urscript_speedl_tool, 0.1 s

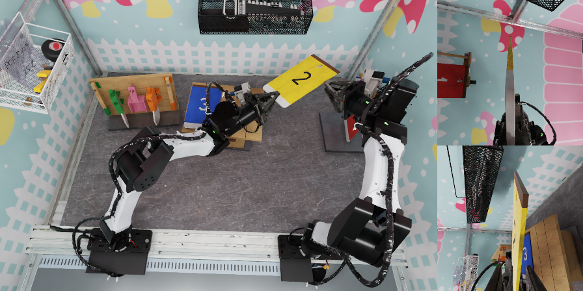R 315 583 514, -52 24 82, 33 94 -7, 23. L 174 638 529, 83 -23 50, -30 -95 7, 4. Camera 922, 0 87 48, 100 0 0

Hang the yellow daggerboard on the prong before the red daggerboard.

speedl(in_tool([0.000, 0.000, 0.000, 0.00, 0.00, 0.00]), a=5) # right
rq_move(193) # right
speedl(in_tool([0.003, 0.003, -0.003, 0.00, 0.00, 0.00]), a=5) # left
rq_move(255) # left
